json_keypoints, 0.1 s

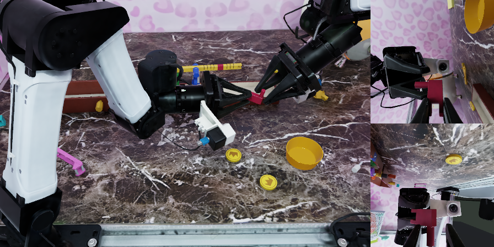R 256 -109 134, -23 77 -60, -92 -37 -12, 27. L 263 -69 118, 9 -99 -6, 16 7 -98, 18. Camera -219 45 540, 70 1 -72, 0 -100 -2
{"right": {"points": [284.1, -200.8, 206.1, 277.9, -100.0, 137.2, 234.2, -117.7, 131.5]}, "left": {"points": [252.0, 50.3, 124.8, 266.4, -67.6, 99.1, 260.3, -70.4, 136.8]}}

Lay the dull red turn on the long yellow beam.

{"right": {"points": [284.3, -199.9, 208.6, 276.1, -98.3, 142.0, 238.0, -113.6, 136.3]}, "left": {"points": [252.0, 50.3, 124.9, 265.9, -67.9, 102.2, 260.7, -70.2, 134.0]}}
